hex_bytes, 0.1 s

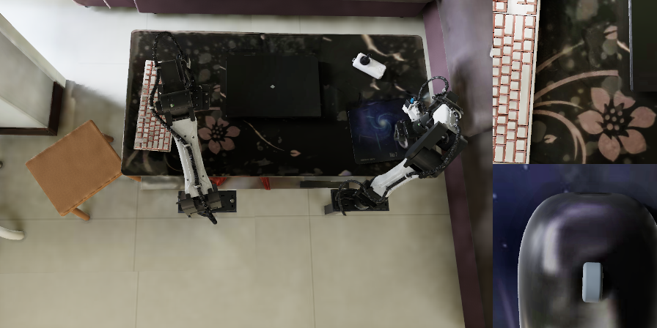R 668 1269 398, -2 100 -3, 98 3 18, 94. L -132 987 425, 0 87 48, 100 0 0, 94. Camera 1299, 4 98 22, 100 -4 0

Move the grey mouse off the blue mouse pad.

800800800800800800000800800800800800800000
